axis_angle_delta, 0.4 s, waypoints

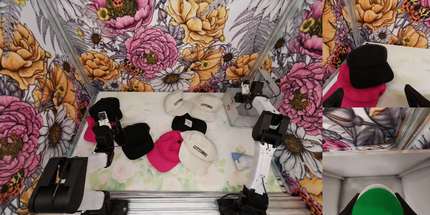R 634 -501 76, 72 -8 -69, -11 -99 1, 50. L 386 350 147, 93 29 -22, 30 -95 -2, 93. Camera -61 58 795, 64 -1 -76, -1 -100 0

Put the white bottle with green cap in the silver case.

right position: 0.5 0.4 -0.1; rotation: 0.37 -0.85 0.37 1.3; gripper: 4.4
left position: 0.0 0.0 0.0
